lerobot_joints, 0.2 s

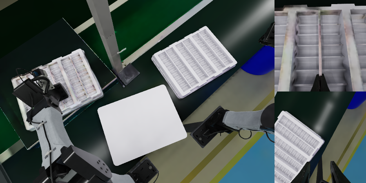R joints -65 84 88 -70 -1 -3, 182 -490 247, 24 -33 -91, -81 -59 0, 37. L joints 5 117 86 -22 11 14, 519 300 95, 61 -6 -79, -9 -100 0, 4. Camera 169 97 733, 22 -14 -96, -54 -84 0
{"right_j1.pos": -64.8, "right_j2.pos": 83.6, "right_j3.pos": 87.8, "right_j4.pos": -70.3, "right_j5.pos": -1.3, "right_j6.pos": -2.9, "right_grip.pos": 41, "left_j1.pos": 4.8, "left_j2.pos": 117.5, "left_j3.pos": 86.1, "left_j4.pos": -22.0, "left_j5.pos": 11.0, "left_j6.pos": 14.3, "left_grip.pos": 4}

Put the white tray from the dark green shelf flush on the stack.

{"right_j1.pos": -64.8, "right_j2.pos": 83.6, "right_j3.pos": 87.8, "right_j4.pos": -70.3, "right_j5.pos": -1.3, "right_j6.pos": -2.9, "right_grip.pos": 41, "left_j1.pos": 5.8, "left_j2.pos": 113.6, "left_j3.pos": 93.8, "left_j4.pos": -34.1, "left_j5.pos": 10.4, "left_j6.pos": 14.7, "left_grip.pos": 0}
